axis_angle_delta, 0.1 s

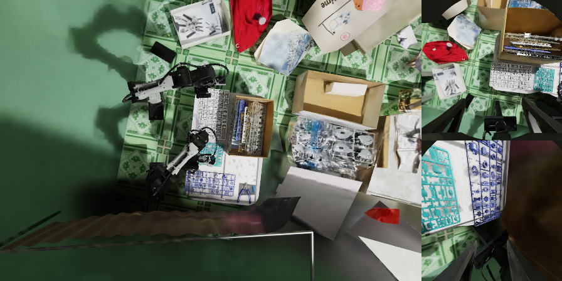R 195 -139 124, 2 -64 -76, -10 -76 64, 50. L 277 264 317, 48 0 -88, 0 -100 0, 94. Camera 199 19 1985, 5 -1 -100, 100 -1 5

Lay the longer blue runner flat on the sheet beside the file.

done
